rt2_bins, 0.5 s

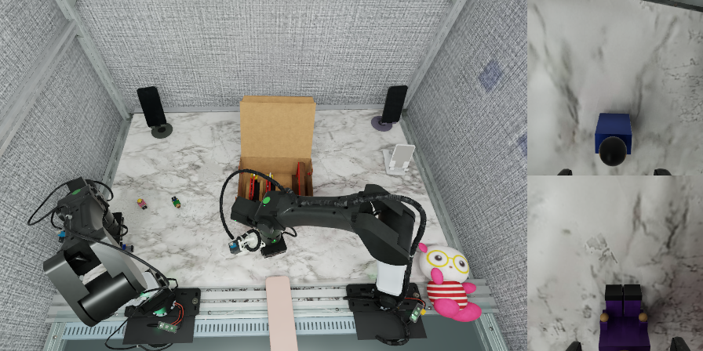R 143 7 35, 0 0 -100, 97 26 0, 48. L 153 450 66, -3 16 -99, 98 18 -1, 46. Camera -144 30 856, 55 -1 -84, -2 -100 0

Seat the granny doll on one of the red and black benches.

0 128 128 128 128 128 129 155 128 128 128 128 128 128 132
